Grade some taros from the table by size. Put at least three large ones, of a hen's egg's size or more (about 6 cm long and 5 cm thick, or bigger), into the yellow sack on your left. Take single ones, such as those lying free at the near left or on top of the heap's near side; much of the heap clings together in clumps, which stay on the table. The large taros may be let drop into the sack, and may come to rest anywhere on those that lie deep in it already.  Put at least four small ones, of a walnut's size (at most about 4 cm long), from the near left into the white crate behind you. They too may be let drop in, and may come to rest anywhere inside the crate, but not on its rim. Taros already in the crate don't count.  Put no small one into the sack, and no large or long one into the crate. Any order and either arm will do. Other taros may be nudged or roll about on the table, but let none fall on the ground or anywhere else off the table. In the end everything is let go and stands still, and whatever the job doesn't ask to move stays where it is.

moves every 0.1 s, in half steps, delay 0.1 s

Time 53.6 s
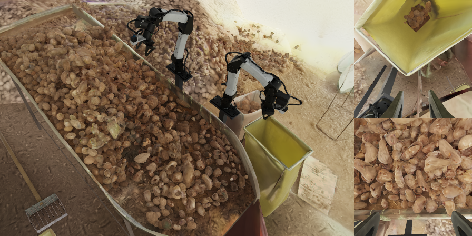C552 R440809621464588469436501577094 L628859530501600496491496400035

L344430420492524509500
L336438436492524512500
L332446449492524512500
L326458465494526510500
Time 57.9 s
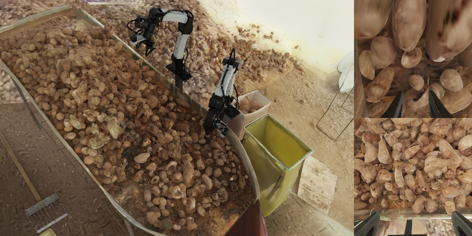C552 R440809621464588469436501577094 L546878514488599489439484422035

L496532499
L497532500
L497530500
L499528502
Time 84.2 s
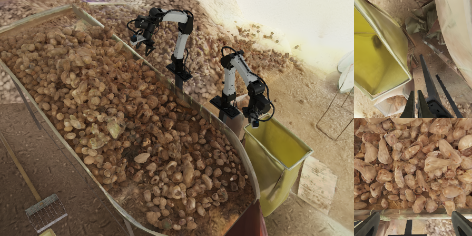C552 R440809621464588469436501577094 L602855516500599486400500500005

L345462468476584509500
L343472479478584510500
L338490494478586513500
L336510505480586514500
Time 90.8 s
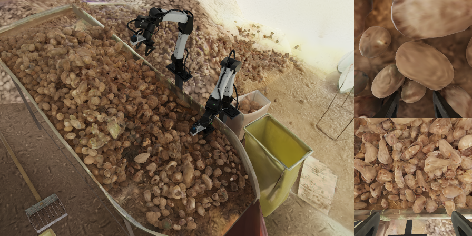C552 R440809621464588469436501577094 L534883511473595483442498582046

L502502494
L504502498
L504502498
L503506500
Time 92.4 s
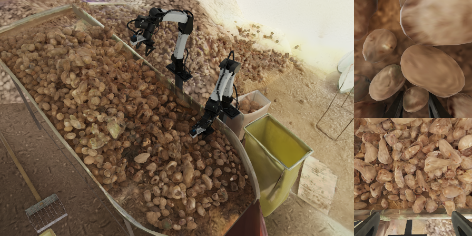C552 R440809621464588469436501577094 L534885509475595482440499580032

L500500506
L500498506
L500498506
L500498506
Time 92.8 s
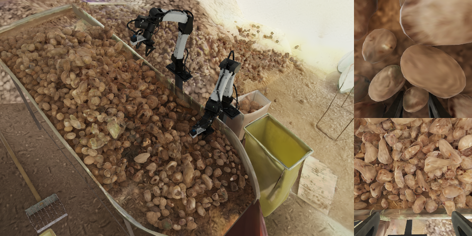C552 R440809621464588469436501577094 L534885509474595482440499580032

L500498506
L500500506
L500498503
L500498503
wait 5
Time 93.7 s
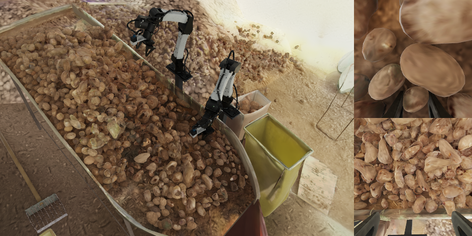C552 R440809621464588469436501577094 L534885509474595481440499580032

hold
hold
hold
hold
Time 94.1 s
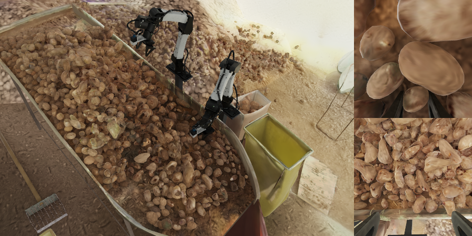C552 R440809621464588469436501577094 L534885510474595482440499580032

L501482498
L503466500
L510434501
L513408498
L533378499500496500490
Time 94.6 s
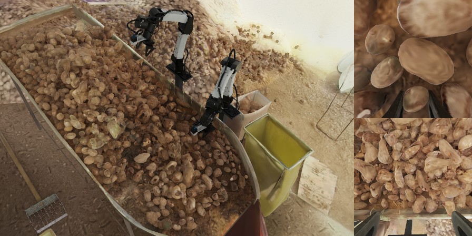C552 R440809621464588469436501577094 L535879511474595482440499580032

L556366503503492497490
L600380497509478492490
L631402493514468491490
L660440493519456487490
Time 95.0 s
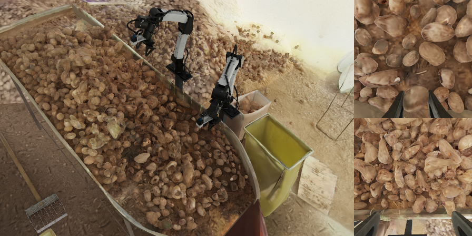C552 R440809621464588469436501577094 L544857507474594476433500574032

L667462500522452487490
L668480511520452489490
L670486515516450490490
L669500528518450492490
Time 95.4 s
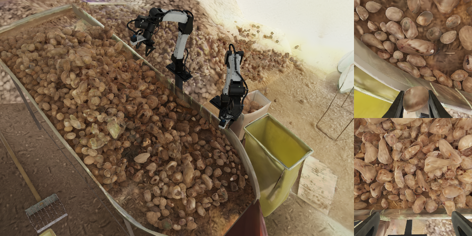C552 R440809621464588469436501577094 L571850505485596477413498549032

L667506537518448492490
L662516551518448492490
L659526562519448493490
L653538578520448496490
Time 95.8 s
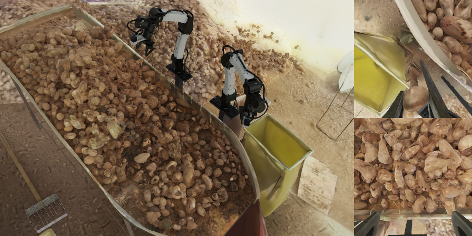C552 R440809621464588469436501577094 L598850511494597478401498517032

L646548591521448497490
L632560607521448500490
L621572617523450501490
L608582626523450504490
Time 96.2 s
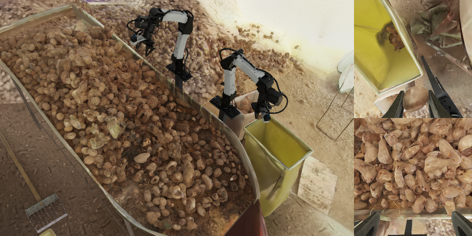C552 R440809621464588469436501577094 L621854526500599484402497482032

L604584628519452503490
L591586636516452503490
L583588642514452502490
L568590647514454502490
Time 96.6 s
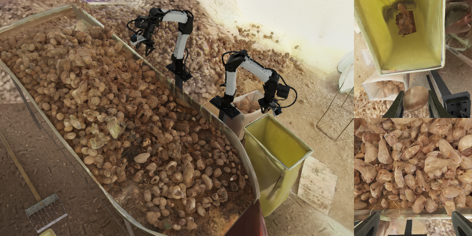C552 R440809621464588469436501577094 L636865547500600491413496451032

L557592651513456503490
L540594655513456503490
L529596658513456503490
L513600658513458503490
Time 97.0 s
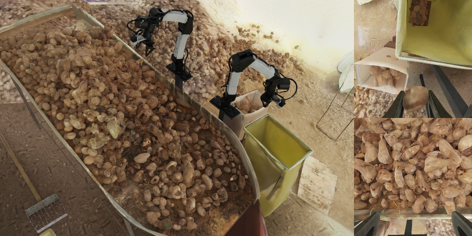C552 R440809621464588469436501577094 L643877571500600494432496427032

L503602657512458505490
L489610652513460506490
L479614649515462508490
L467626638518466510490
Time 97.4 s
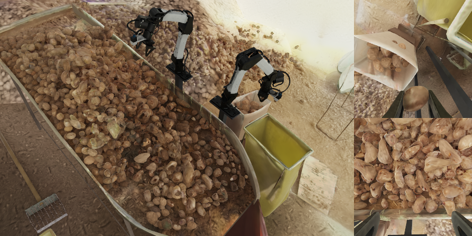C552 R440809621464588469436501577094 L643891596499600497455497411032

L462634632522466511490
L461636612524472513490
L460634598526476512490
L464618575526480512490
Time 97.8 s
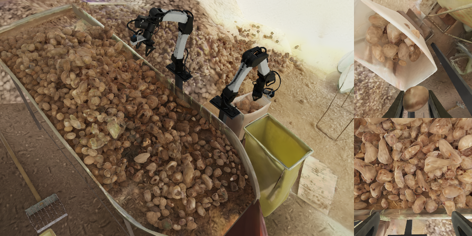C552 R440809621464588469436501577094 L638910614494600502474501404032

L467606562526484512490
L473582546523488510490
L477564536521490510490
L482542527515492508524
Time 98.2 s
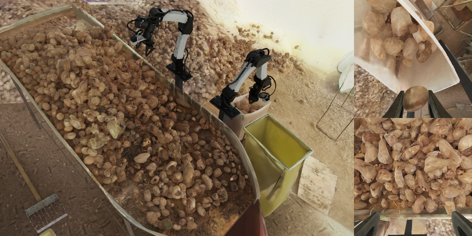C552 R440809621464588469436501577094 L634924620489599510479508402032

L482532521510492506524
L483524517508494507521
L481522513506494508500
L480522511505494510500
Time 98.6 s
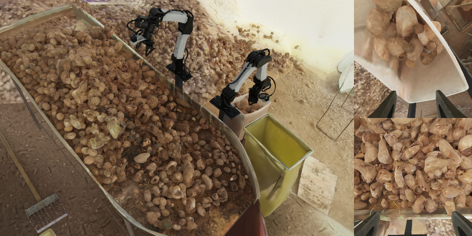C552 R440809621464588469436501577094 L635926622490599513481511402054

L479522508505496510500
L479522508505496510500
L482518508505496507500
L491508508
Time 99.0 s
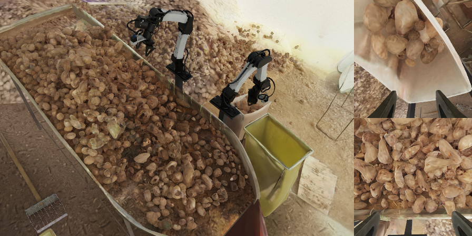C552 R440809621464588469436501577094 L633928622487598514482512402054

L498502506
hold
hold
hold
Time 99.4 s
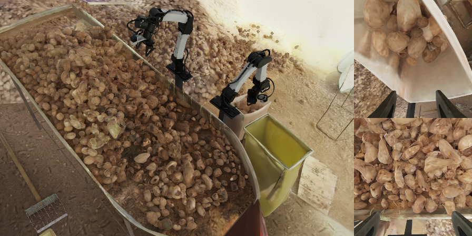C552 R440809621464588469436501577094 L632929624486598516483514402054

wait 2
L504486493496504499500
L508470488491504498500
L517440475487510494500
L524408463482516493500
L541374438479528487500
L542358409474538488500
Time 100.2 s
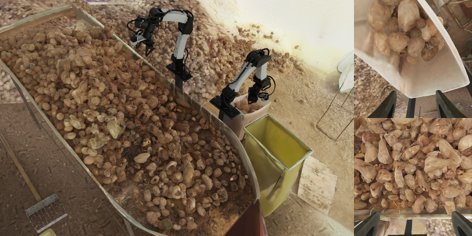C552 R440809621464588469436501577094 L635922623489598514482512402054

L535362371473552492500
L522370350470558498500
L510382333473564503500
L500392330476566506500
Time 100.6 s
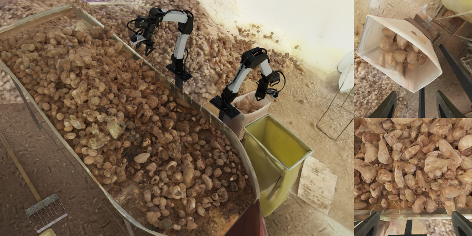C552 R440809621464588469436501577094 L645901608500600509459509409054

L493396329481568507500
L493396332485570505500
L489394334487570502500
L477396334489570501500
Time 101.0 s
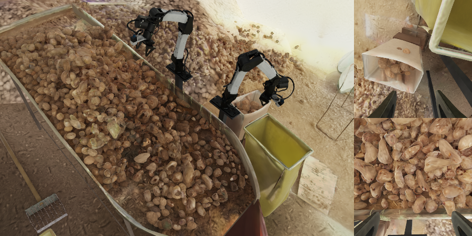C552 R440809621464588469436501577094 L648886582501600504429504429054

L461398338489572501536
L450398342490572499536
L437398347490572499519
L429398350490570499500
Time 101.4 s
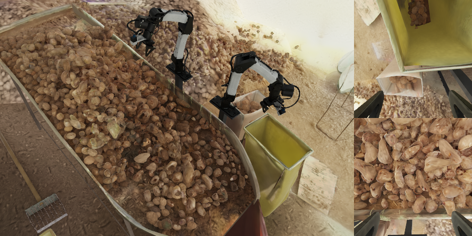C552 R440809621464588469436501577094 L647873556505600501408505461089

L415402360489570501500
L405404366489570501500
L389408374489572501500
L380408379487572499500
